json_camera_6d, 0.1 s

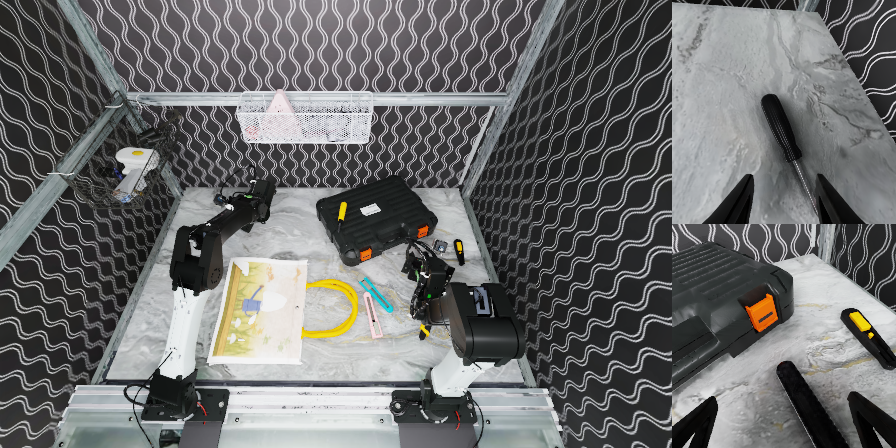R 285 111 955, 24 -44 87, 95 29 -11, 92. L -345 -25 1069, -63 4 78, 35 -88 33, 42. Camera 882, 0 -62 -78
{"right": {"position": [0.285, 0.111, 0.955], "rotation": [0.205, -0.852, -0.482, 0.950, 0.292, -0.112], "gripper": 0.092}, "left": {"position": [-0.345, -0.025, 1.069], "rotation": [-0.693, -0.477, -0.540, 0.350, -0.878, 0.327], "gripper": 0.042}}

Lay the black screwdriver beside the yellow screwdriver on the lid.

{"right": {"position": [0.285, 0.111, 0.955], "rotation": [0.205, -0.851, -0.483, 0.950, 0.292, -0.112], "gripper": 0.092}, "left": {"position": [-0.346, -0.029, 1.063], "rotation": [-0.680, -0.472, -0.560, 0.348, -0.881, 0.320], "gripper": 0.043}}
